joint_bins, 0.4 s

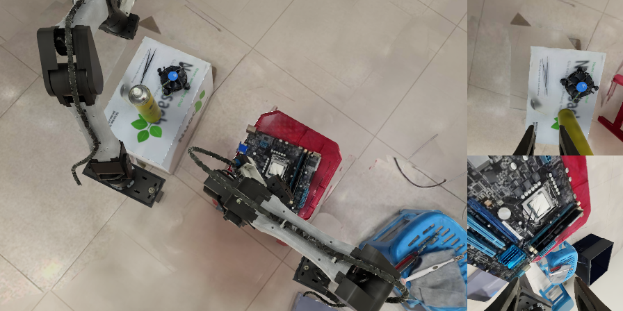R joints 80 96 75 -79 28 22, 121 -71 589, 43 -24 -87, 76 -43 49, 57. L joints 29 115 78 -40 5 20, 372 497 481, 24 2 -97, 13 -99 1, 26. Camera -23 -29 1552, 18 9 -98, 44 -90 0

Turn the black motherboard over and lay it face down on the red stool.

215 152 108 129 162 164 153 128 128 127 129 127 126 70
